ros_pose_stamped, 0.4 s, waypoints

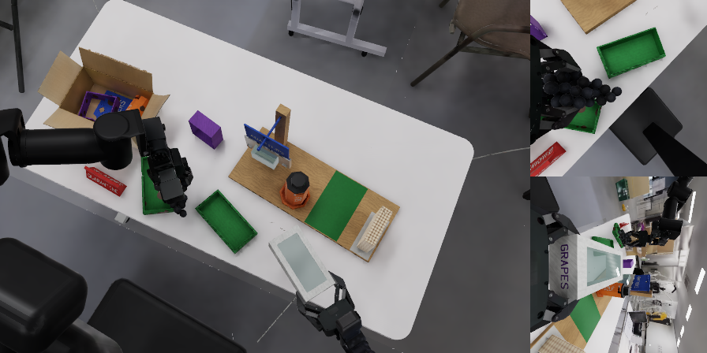R 355 -350 117, 47 84 -27, 87 -49 0, 81. L 412 78 79, -13 -15 -98, -75 66 0, 57. Camera 188 -314 1340, 27 15 -95, 49 -87 0
right_pose: {position: {x: 0.3552, y: -0.3501, z: 0.1167}, orientation: {x: -0.689, y: -0.402, z: -0.522, w: 0.303}}
right_gripper: {position: 0.0813}
left_pose: {position: {x: 0.4119, y: 0.0775, z: 0.0788}, orientation: {x: 0.413, y: -0.906, z: 0.040, w: 0.090}}
left_gripper: {position: 0.0569}

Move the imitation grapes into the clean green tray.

right_pose: {position: {x: 0.3553, y: -0.3499, z: 0.1168}, orientation: {x: -0.689, y: -0.402, z: -0.522, w: 0.303}}
right_gripper: {position: 0.0408}
left_pose: {position: {x: 0.4077, y: -0.0321, z: 0.0811}, orientation: {x: 0.542, y: -0.834, z: 0.057, w: 0.088}}
left_gripper: {position: 0.0505}
